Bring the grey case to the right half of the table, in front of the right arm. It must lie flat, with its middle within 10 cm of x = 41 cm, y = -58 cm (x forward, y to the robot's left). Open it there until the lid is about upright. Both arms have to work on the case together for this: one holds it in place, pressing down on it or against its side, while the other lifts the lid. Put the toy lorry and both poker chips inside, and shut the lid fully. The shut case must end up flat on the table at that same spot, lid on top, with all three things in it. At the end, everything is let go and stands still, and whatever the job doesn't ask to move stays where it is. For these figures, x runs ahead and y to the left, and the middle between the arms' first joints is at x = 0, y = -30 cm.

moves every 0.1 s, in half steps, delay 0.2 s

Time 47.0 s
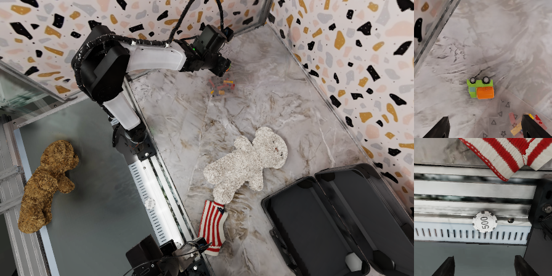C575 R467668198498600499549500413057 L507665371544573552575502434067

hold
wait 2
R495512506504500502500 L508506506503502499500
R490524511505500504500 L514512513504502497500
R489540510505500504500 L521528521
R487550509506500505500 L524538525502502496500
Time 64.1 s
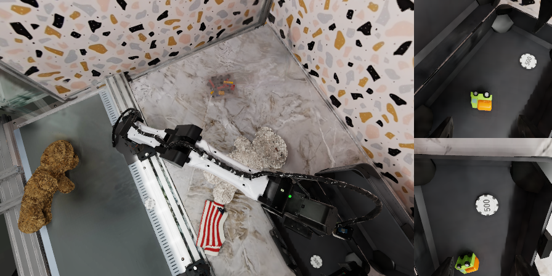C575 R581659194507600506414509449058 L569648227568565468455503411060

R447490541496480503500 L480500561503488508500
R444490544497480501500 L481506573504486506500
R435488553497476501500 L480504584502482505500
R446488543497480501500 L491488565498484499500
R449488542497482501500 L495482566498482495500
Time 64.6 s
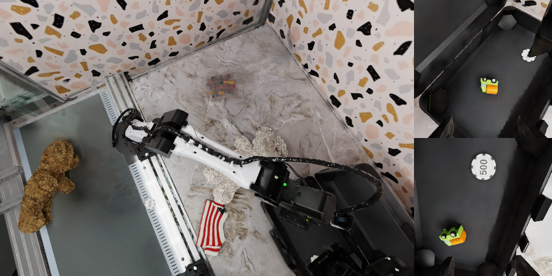C575 R570658205504600506423507436058 L563646237566570472459503409060

R444492542496482500500 L490490573497482496500
R433492552495478502500 L483502587498480499500
R445492540496484500500 L491502574498482499500
R449490538496486500500 L492500576499480497500
R447492537496486500500 L488500576499480497500
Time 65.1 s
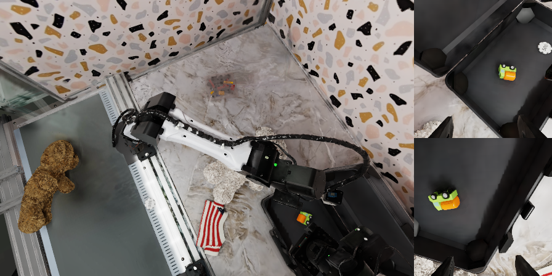C575 R558656217503600507436507424058 L560643251569569478467503406060

R438490546496482500500 L477508589500478500500
R447492537496484500500 L485502577500482500500
R447492532496484500500 L488500581498480499500
R442492532496484500500 L485504582498480499500
R433490539496480500500 L476512593499480502500
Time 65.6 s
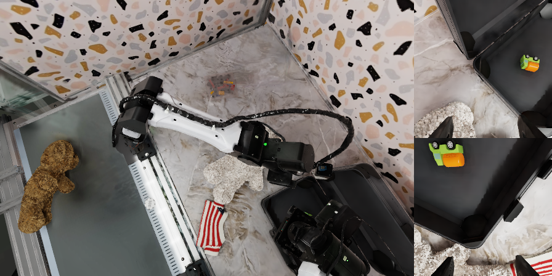C575 R549656225502600507446507416058 L557643263571569484475503403060

R443492530496484500500 L481510573499482502500
R441492525496484498500 L482506574500482500500
R438492523496484498500 L482508575500482500500
R426492529496480498500 L474514587501480503500
R440494522496484498500 L482512575501482503500
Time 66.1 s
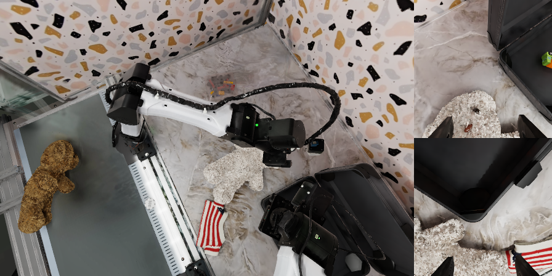C575 R536655234501600506460506408058 L553643279571570492485503401060

R439496515495486497500 L480510575499484502500
R435498511495484497500 L477512576501484503500
R422498514495480497500 L471518588501482503500
R436498509496484498500 L479516572501486503500
R439498506496486498500 L478514569501486503500
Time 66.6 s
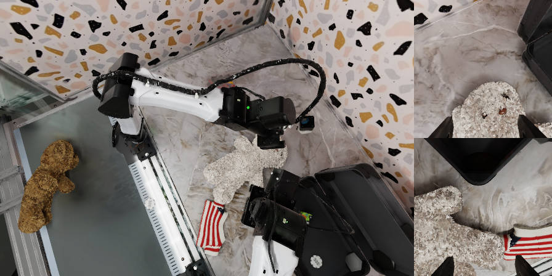C575 R521655240500600505476505403058 L549643294571570500497503400060

R436500505496486498500 L477514571501486503500
R424498510496482498500 L471518584500484504500
R437498507496486498500 L475516570501486503500
R437498506496486498500 L484516539501492503500
R433502506496484498500 L490516511
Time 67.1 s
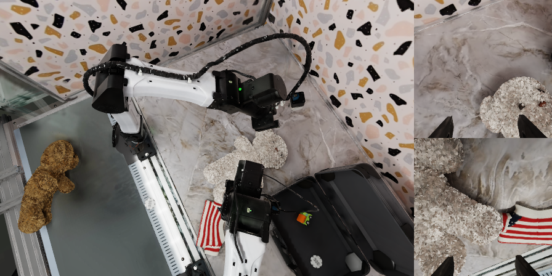C575 R508656243499600504489504401058 L546642308571570507507503400060

R421504509496480498500 L493516501
R437504506496486498500 L493518501
R439506502496486498500 L494518499
R435510502496486498500 L494518499
R420514504496482498500 L496514500
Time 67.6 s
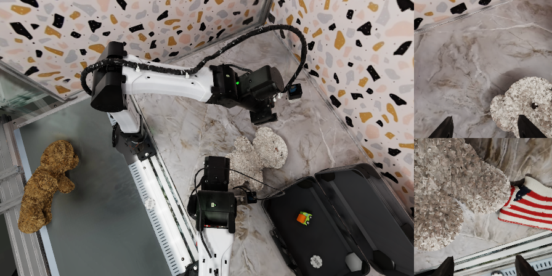C575 R494656244498600504503504400058 L545643310570571508508503400060

R437514503496486498500 L497506501
R440520500496488498500
R435524498496488498500
R420528495495484497500
R434526495495486497500
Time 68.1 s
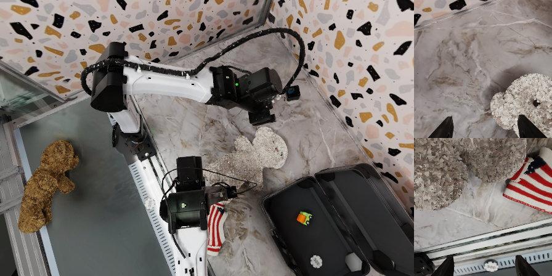C575 R479657244497600504517505402058 L544644309570571508508503400060

R439526493495488497500
R436528489496488498500
R423530485495484497500
R437528488495488497500
R438528490495488497500
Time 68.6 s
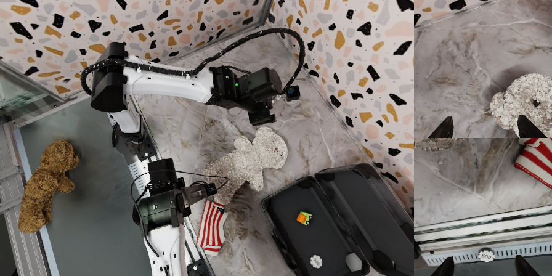C575 R466660242497600503529504404058 L544644309570571508508503400060

R435528489495486497500
R425528484495484497500
R435524487496486498500
R445516494498490499500
R453512500500492500500
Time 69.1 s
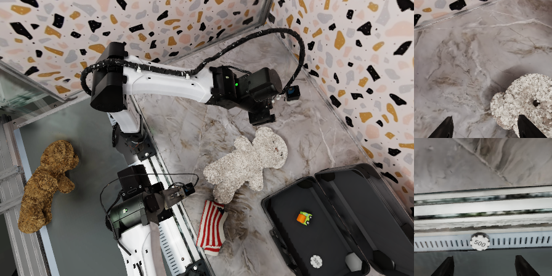C575 R453665237498600499541500409058 L544644309570571508508503400060

R453512500498494499500
R456512499498494499500
R462510500498494499500
R469508501
R472506502500498500500
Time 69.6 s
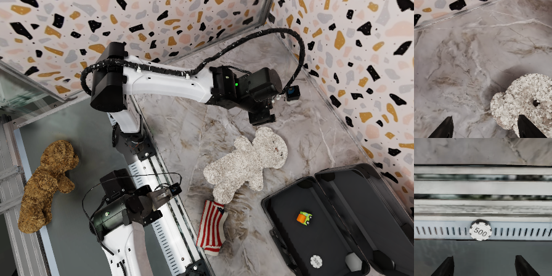C575 R446667236498600499547500412058 L544644309570571508508503400060

R473506500500498500500
R473508500498496499500
R473508500
R477506502
R484506501
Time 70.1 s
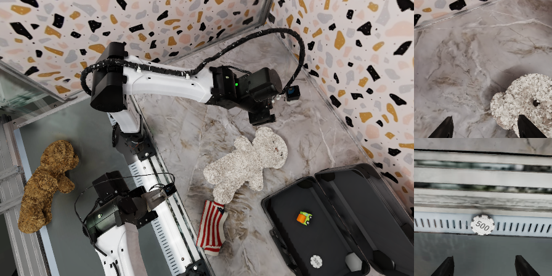C575 R442668236498600499550500413058 L544644309570571508508503400060

R489502504
R490504502
R492504503
R490504502
R493504501
R496502500
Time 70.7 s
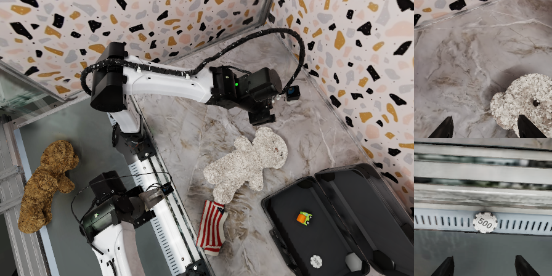C575 R441668236498600499550500413058 L544644309570571508508503400060

hold
hold
R502500496
R502500496
hold
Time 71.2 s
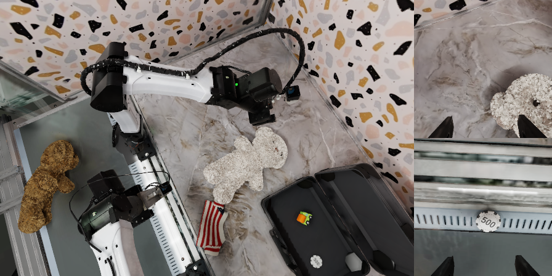C575 R440668236498600499549500413058 L544644309570571508508503400060

hold
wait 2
R496512503504500502500
R492522507505500503500
R491542505507500503500
R492560503505500503500
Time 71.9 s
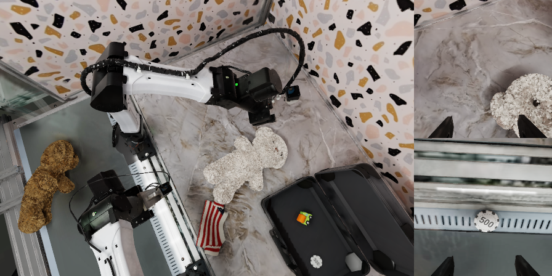C575 R440669236498600499550500413058 L544644309570571508508503400060

R496572498
R496576498
R498562499504500502500
R497548501
R497536507
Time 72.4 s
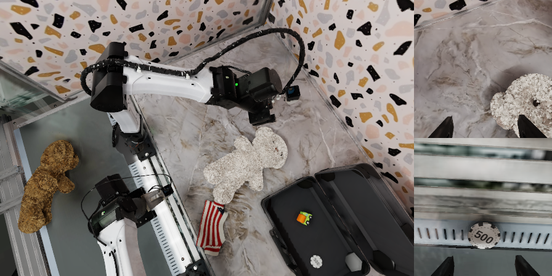C575 R440681234498600498550499413058 L544644309570571508508503400060

R498534504
R502534501500500500500
R504534497
R504526495
R504518495
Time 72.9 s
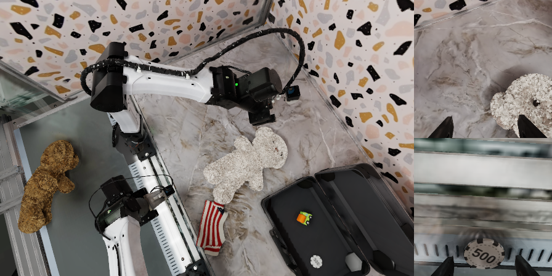C575 R439686234498600499550500413058 L544644309570571508508503400060

R504514495500500500495
R504514495500500500495
R504514497500500500494
R504514497500500500494
R504514497500500500494
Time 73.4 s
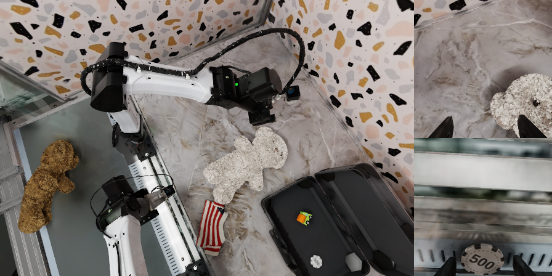C575 R440686234498600498550499413053 L544644309570571508508503400060

R504514497501500498494
R503514499501500498494
R503514499501500498494
R503514499501500498494
R504514500501500498494
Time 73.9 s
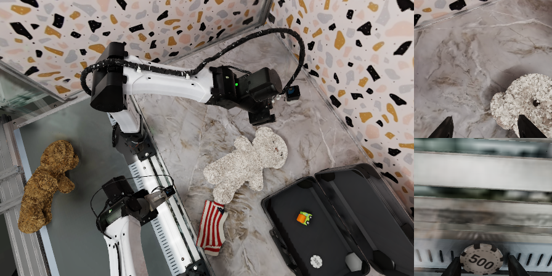C575 R440686233498600498550499413042 L544644309570571508508503400060

R503514499501500498494
R502514501501500498494
R504514502501500498495
R502514501501500498495
R506502496497500496507
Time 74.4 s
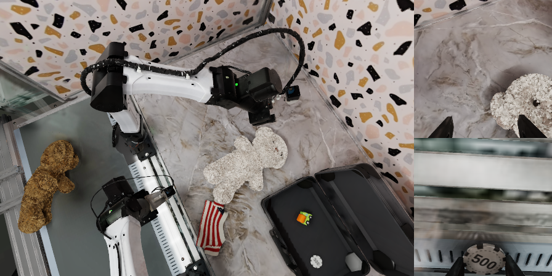C575 R440686233498600498550499413038 L544644309570571508508503400060

R511492490495500496500
R510468494
R506446496
R504420500501500498500
R498400508505500503500
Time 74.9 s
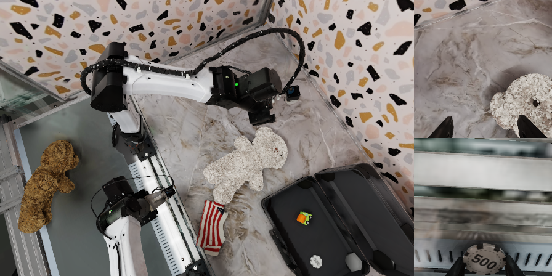C575 R440686233499600496550497413038 L544644309570571508508503400060

R500414504
R504434500
R506456496
R506466496
R504466500
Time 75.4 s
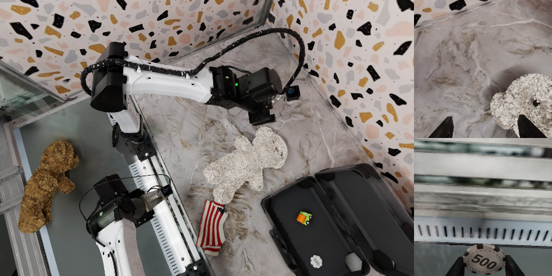C575 R440677234498600497550498413038 L544644309570571508508503400060

R504466502
R501468503
R500476504
R501488503
hold
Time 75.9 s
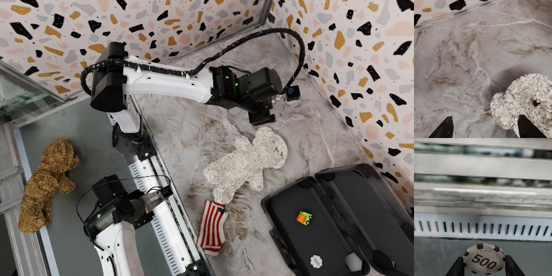C575 R440673233498600498550500413038 L544644309570571508508503400060

R504504502
R501504503
R501504503
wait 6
R522494504498506499500
R546486506499514497500
R571476510497520496500
R588466507497524496500
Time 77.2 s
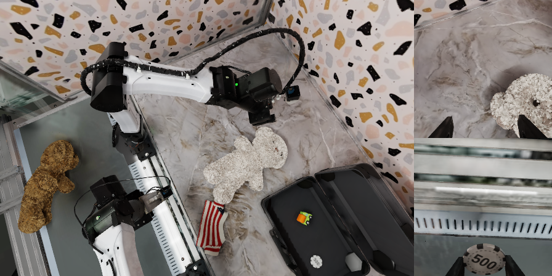C575 R442672235498600499547500412038 L544644309570571508508503400060

R587464499497524496500
R586464497497522496500
R587468495495522496500
R589468498495524497500
R568476493495516497500
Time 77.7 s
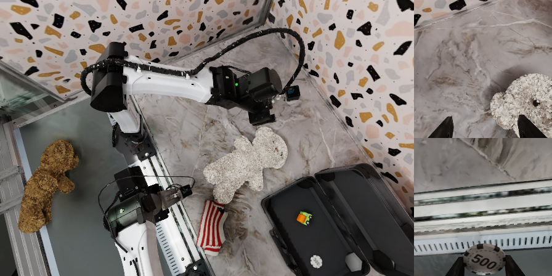C575 R457666239498600501532501405038 L544644309570571508508503400060

R565474494496516498500
R567470499498518499500
R578464504500522500500
R563468503502518501500
R564470502503516499500
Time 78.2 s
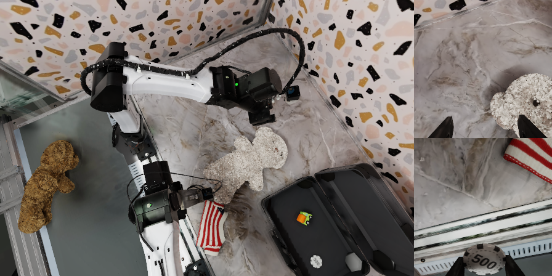C575 R472662241499600499516499401038 L544644309570571508508503400060

R568472497503518499500
R580470499503522499500
R565472498503518499500
R564474495504518500500
R568478493504520500500
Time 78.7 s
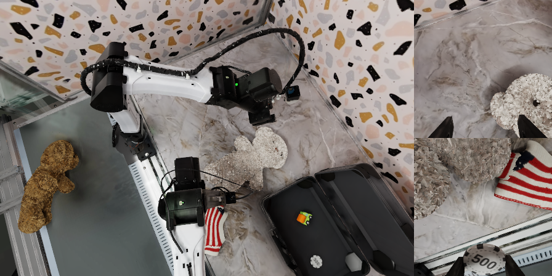C575 R488658242500600501498501400038 L544644309570571508508503400060

R579480491504524500500
R564484491502520501500
R562486487502518501500
R565488485502518501500
R578486484504524500500
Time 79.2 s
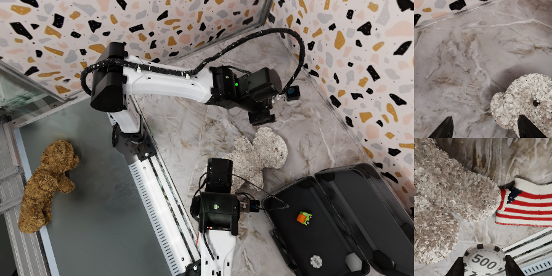C575 R501656242500600502483502402039 L544644309570571508508503400060

R564486486504518500500
R562488486504518500500
R565488485504518500500
R577488483504524500500
R563488488504520500500
